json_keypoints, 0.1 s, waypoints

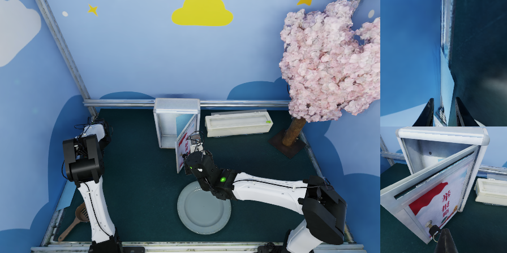R 327 35 209, 88 26 -39, 28 -96 0, 0. L 377 530 40, -21 68 -70, 2 -72 -70, 27. Camera -125 56 895, 64 -2 -76, -1 -100 1
{"right": {"points": [220.8, 3.3, 255.8, 324.0, 44.3, 209.2, 329.7, 25.1, 209.2]}, "left": {"points": [402.2, 448.7, 124.1, 377.6, 513.2, 23.1, 376.8, 547.2, 56.1]}}

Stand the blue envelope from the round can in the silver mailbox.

{"right": {"points": [220.8, 3.3, 256.3, 324.0, 44.2, 209.5, 329.6, 25.0, 209.6]}, "left": {"points": [402.5, 446.4, 117.5, 379.6, 509.6, 15.6, 379.3, 543.3, 46.9]}}
